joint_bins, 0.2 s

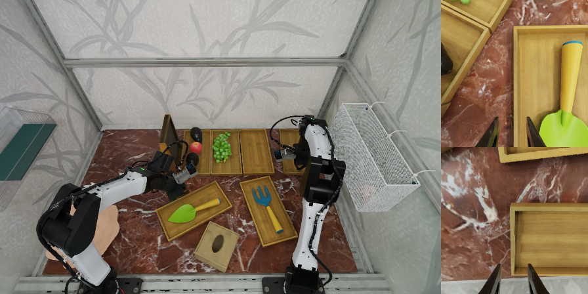R joints -11 135 124 -77 5 -97, 454 -406 69, 0 -7 -100, 100 -7 1, 29. L joints -26 100 60 -21 18 30, 343 79 68, 28 -48 -83, -87 -50 0, 29. Camera -122 -61 886, 64 0 -77, -1 -100 0

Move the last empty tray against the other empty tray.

128 128 129 127 127 128 76 128 128 128 128 128 128 76
